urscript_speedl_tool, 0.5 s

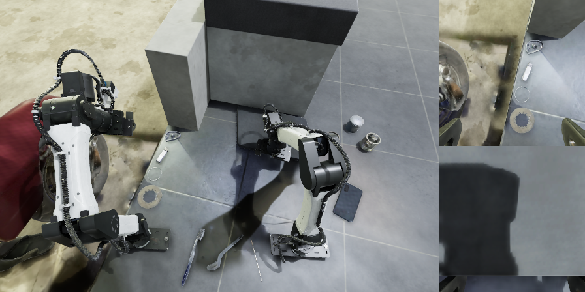R 220 891 497, 7 99 16, 96 -2 -27, 94. L -318 578 432, 2 86 50, 100 0 -4, 94. Camera 906, -1 85 52, 100 1 0

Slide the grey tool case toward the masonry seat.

speedl(in_tool([0.007, 0.004, 0.010, -0.03, -0.06, -0.02]), a=5) # right
rq_move(0) # right
speedl(in_tool([0.000, 0.000, 0.000, 0.00, 0.00, 0.00]), a=5) # left
rq_move(0) # left
